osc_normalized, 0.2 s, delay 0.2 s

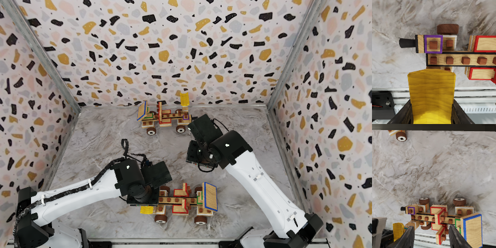R 249 -121 278, 40 29 -87, -9 -93 -36, 45. L 142 52 165, 12 0 -99, -3 -100 -1, 43. Camera -118 -107 907, 63 2 -77, 0 -100 -3

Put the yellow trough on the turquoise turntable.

[0.000, 0.000, 0.000, 0.000, 0.000, 0.000, 0.02, 0.008, -0.008, 0.021, -0.016, -0.014, 0.000, 1.00]
